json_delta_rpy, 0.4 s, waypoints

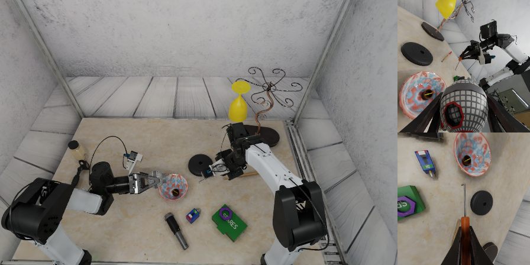R 333 -145 142, 16 42 -89, 83 43 35, 13. L 285 87 157, 19 -98 -6, -56 -15 81, 64. Camera -131 -80 895, 66 2 -75, 2 -100 -1

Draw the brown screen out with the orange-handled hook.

{"right": {"position": {"x": -10.0, "y": -0.2, "z": -60.0}, "rotation": {"roll": 9.4, "pitch": 20.6, "yaw": -2.0}, "grip": 0.00}, "left": {"position": {"x": -0.1, "y": 0.0, "z": 0.8}, "rotation": {"roll": 0.1, "pitch": 0.1, "yaw": -0.1}, "grip": 0.56}}
